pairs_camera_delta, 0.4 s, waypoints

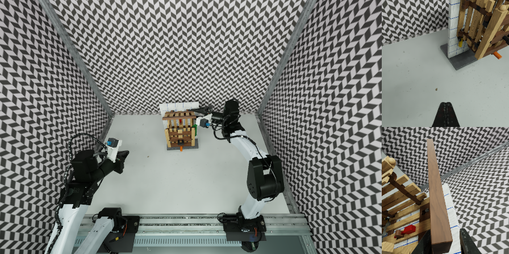R 10 -67 758, -96 -21 19, 12 -91 -41, 27. L -293 118 706, 37 -36 86, 91 32 -26, 0. Camera 887, -1 -63 -77

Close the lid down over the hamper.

R: position x=+6 y=+29 z=-1 rotation rx=+21.7 ry=+4.0 rz=-3.5 grip=+1 | L: rotation rx=+0.1 ry=+0.0 rz=+0.0
